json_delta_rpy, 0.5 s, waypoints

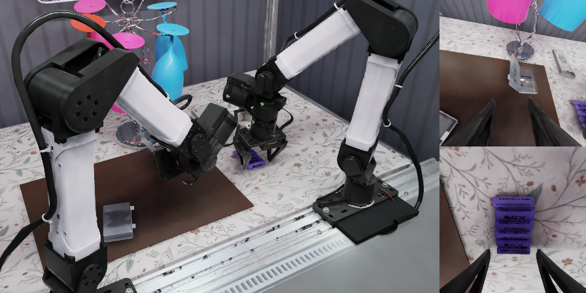R 222 -189 21, 16 -1 -99, -6 -100 0, 70. L 256 30 87, 88 1 -48, 9 -99 13, 50. Camera -498 322 621, 74 -42 -54, -49 -87 0

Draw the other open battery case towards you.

{"right": {"position": {"x": 0.1, "y": 0.0, "z": 0.1}}, "left": {"position": {"x": 22.2, "y": -14.7, "z": -7.1}, "rotation": {"roll": -12.0, "pitch": -2.2, "yaw": -1.5}}}
